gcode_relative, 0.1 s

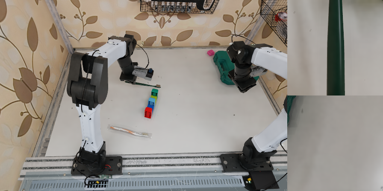R 319 -347 123, 12 -41 -90, -96 -28 0, 58. L 374 160 102, 6 -20 -98, -97 22 -11, 13. Camera -175 122 748, 58 -1 -81, -2 -100 0

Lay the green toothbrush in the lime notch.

T1 G91 G1 X0.0 Y0.0 Z0.0 A0.0 B0.0 C0.0 S58.9
T2 G91 G1 X-2.8 Y-6.2 Z-0.8 A0.0 B-0.1 C-0.8 S0.0
